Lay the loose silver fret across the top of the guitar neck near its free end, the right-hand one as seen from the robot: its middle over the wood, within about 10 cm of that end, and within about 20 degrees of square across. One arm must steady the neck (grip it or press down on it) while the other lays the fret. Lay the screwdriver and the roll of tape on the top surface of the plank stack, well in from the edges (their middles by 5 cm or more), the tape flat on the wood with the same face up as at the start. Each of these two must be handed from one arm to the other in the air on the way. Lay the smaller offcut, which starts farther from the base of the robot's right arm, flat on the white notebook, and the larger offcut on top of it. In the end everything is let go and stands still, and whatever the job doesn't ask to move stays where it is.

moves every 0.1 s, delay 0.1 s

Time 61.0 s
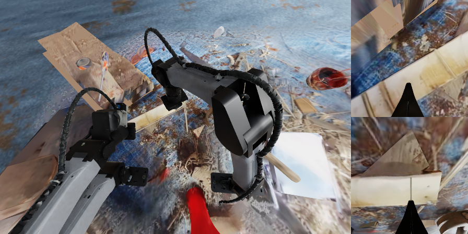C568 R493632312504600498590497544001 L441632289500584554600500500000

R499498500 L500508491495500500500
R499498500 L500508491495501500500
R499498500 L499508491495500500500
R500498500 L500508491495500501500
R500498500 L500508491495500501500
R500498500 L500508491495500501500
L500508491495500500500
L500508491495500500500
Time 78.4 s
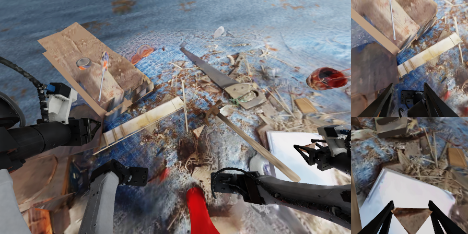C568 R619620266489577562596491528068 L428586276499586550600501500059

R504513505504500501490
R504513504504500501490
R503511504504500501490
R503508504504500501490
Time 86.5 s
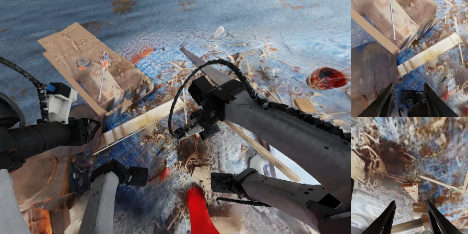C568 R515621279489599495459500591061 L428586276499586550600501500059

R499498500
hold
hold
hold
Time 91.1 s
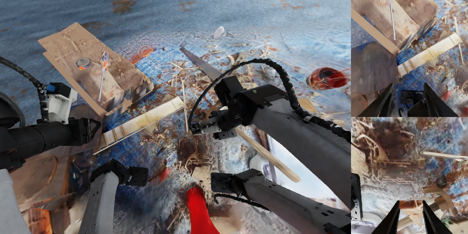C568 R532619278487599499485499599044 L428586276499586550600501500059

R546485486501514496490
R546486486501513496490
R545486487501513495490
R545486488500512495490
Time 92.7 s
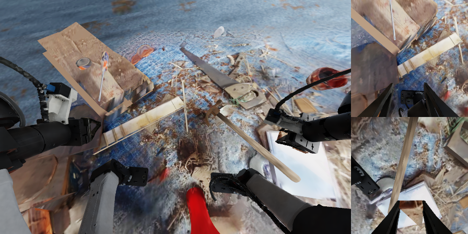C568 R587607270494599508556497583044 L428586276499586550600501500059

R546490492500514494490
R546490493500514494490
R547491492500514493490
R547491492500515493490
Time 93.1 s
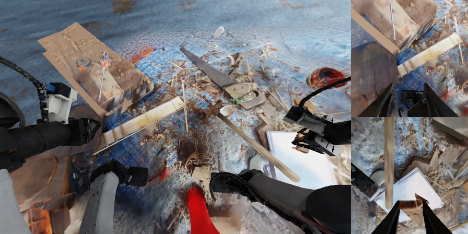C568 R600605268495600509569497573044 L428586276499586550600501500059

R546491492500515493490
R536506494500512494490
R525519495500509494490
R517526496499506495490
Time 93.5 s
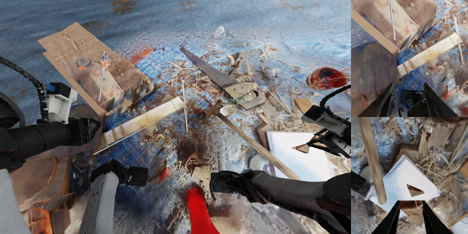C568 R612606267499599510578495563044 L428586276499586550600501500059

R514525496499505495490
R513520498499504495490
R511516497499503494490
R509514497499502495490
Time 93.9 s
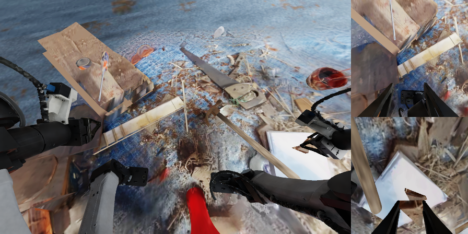C568 R614614266499599510580495560044 L428586276499586550600501500059

R508512496499501495490
R508510496499501495490
R507508496499501496490
R506508496498501496490
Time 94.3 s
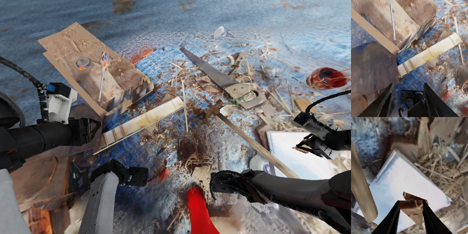C568 R614619267500599511580493559044 L428586276499586550600501500059

R506508496498501496490
R505507496498501496490
R505504496498501496490
R505501496498501496490
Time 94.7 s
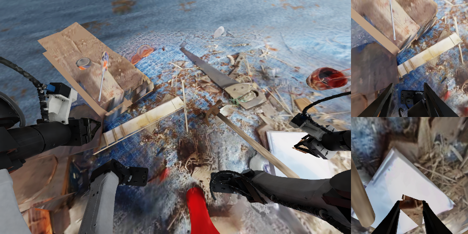C568 R615621267500599511580493559044 L428586276499586550600501500059

R504500496498501497490
R503500495498501497490
R502500496498501498490
R502499497
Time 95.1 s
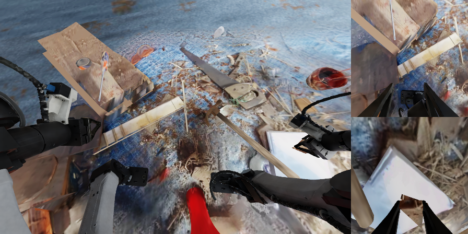C568 R615622266502599510580493559044 L428586276499586550600501500059

R502498498
R501498499
R501498500
R500498500
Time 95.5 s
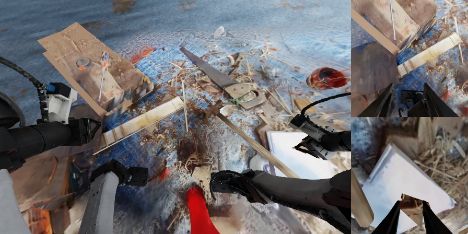C568 R616622265503600509581493559044 L428586276499586550600501500059

R500498500
R500498500
R500498500
hold
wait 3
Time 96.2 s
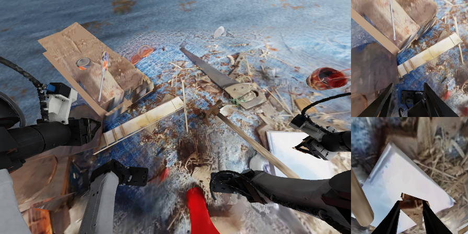C568 R616621265503600509581492559044 L428586276499586550600501500059

hold
R500503500
R500506500
R500507501
R500506501
R501504501500500500518
R501504501500500500518
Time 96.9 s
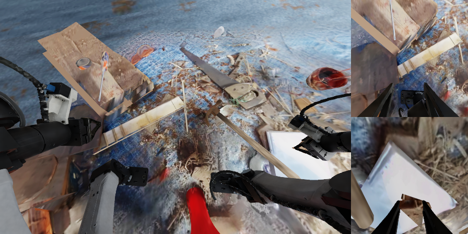C568 R616622265503600509581492558044 L428586276499586550600501500059

R500503501500500500517
R500502501
R499489501
R499476501
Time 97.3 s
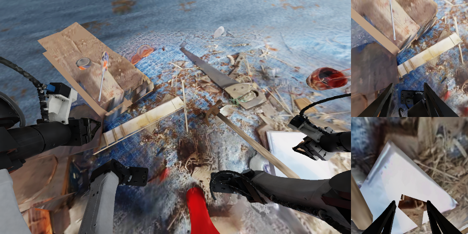C568 R616623265504600509581492558060 L428586276499586550600501500059

R500456501
R500440501
R497432499
R491432496499499503500
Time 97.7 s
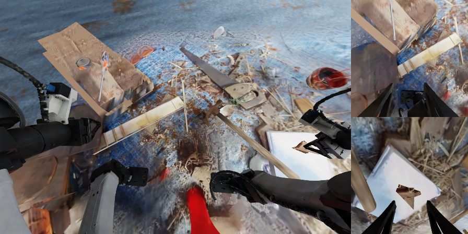C568 R619607267508599511580487558060 L428586276499586550600501500059

R487441494498499505500
R485450493497499506500
R485473493497500507500
R487490494496500507500
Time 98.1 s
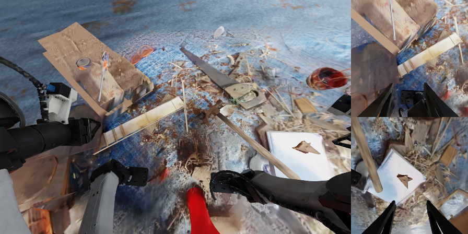C568 R618588267510599512580485558060 L428586276499586550600501500059

R490503496497500507500
R495503498498499505500
R498502500498499504500
R499502500499499503500
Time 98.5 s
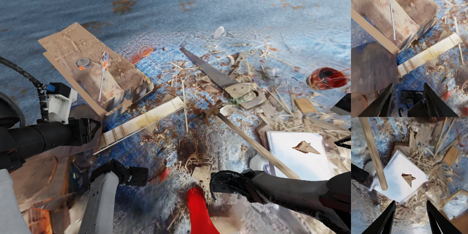C568 R616588265505599510581490558060 L428586276499586550600501500059

hold
hold
hold
hold
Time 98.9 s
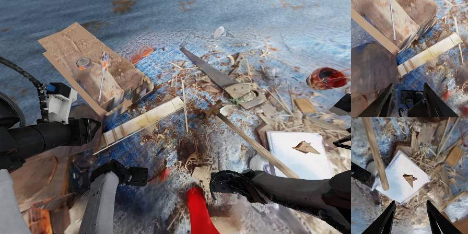C568 R616589265504600509581492558060 L428586276499586550600501500059

hold
hold
hold
hold
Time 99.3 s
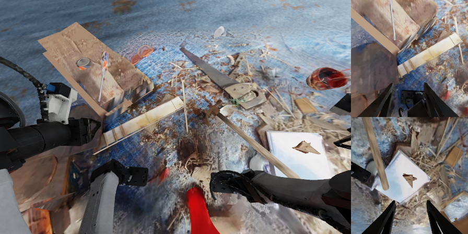C568 R616589265504600509581492559060 L428586276499586550600501500059

hold
hold
hold
hold
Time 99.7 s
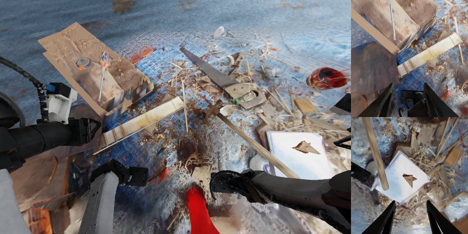C568 R616589265504599509580492559060 L428586276499586550600501500059

hold
hold
hold
hold
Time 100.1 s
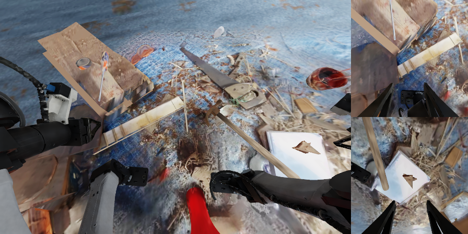C568 R616589265503599509580492559060 L428586276499586550600501500059

hold
hold
hold
hold
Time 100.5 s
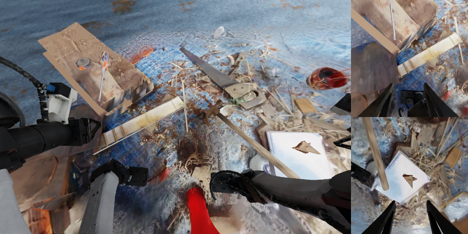C568 R616589265503599509580492559060 L428586276499586550600501500059

done
